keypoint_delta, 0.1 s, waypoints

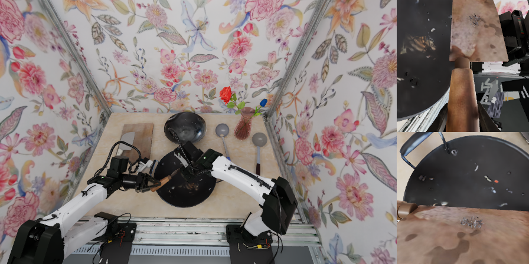R -45 720 349, -35 90 26, 71 7 70, 30. L -173 719 287, 96 26 -2, 26 -96 -12, 33. Camera 875, 1 77 64, 100 -1 0

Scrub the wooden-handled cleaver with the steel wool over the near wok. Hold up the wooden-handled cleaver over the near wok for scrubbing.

R469489482519498532476493489 L511504506491536508507472500
